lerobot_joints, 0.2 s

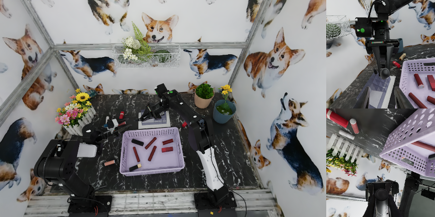R joints 26 131 124 -61 -53 93, 387 53 181, -19 81 -56, -85 -42 -32, 17. L joints -4 97 29 79 61 10, 343 131 209, 42 -90 8, -84 -42 -33, 36. Camera -129 -44 889, 64 -2 -77, -3 -100 0
{"right_j1.pos": 26.2, "right_j2.pos": 131.4, "right_j3.pos": 124.2, "right_j4.pos": -60.9, "right_j5.pos": -53.5, "right_j6.pos": 93.1, "right_grip.pos": 18, "left_j1.pos": -4.1, "left_j2.pos": 96.7, "left_j3.pos": 28.7, "left_j4.pos": 78.9, "left_j5.pos": 61.1, "left_j6.pos": 9.6, "left_grip.pos": 39}

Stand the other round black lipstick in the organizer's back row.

{"right_j1.pos": 26.1, "right_j2.pos": 130.8, "right_j3.pos": 123.5, "right_j4.pos": -59.4, "right_j5.pos": -54.3, "right_j6.pos": 93.4, "right_grip.pos": 2, "left_j1.pos": -4.1, "left_j2.pos": 95.8, "left_j3.pos": 28.6, "left_j4.pos": 79.0, "left_j5.pos": 61.9, "left_j6.pos": 9.3, "left_grip.pos": 39}
